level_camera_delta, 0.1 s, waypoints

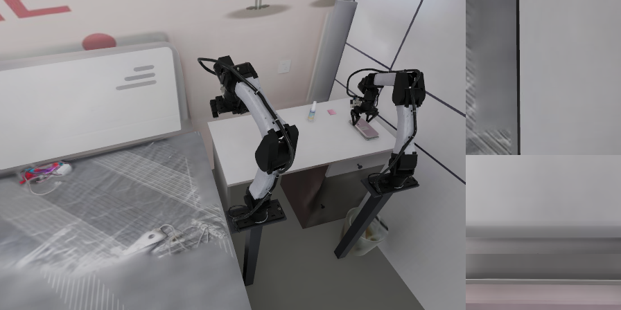R 691 851 1086, 2 100 -10, 97 0 26, 79. L -17 570 779, -11 88 46, 96 -2 26, 91. Camera 1061, 0 71 70, 100 0 0

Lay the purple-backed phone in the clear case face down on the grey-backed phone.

R499500500500499500513 L500500500500500500501
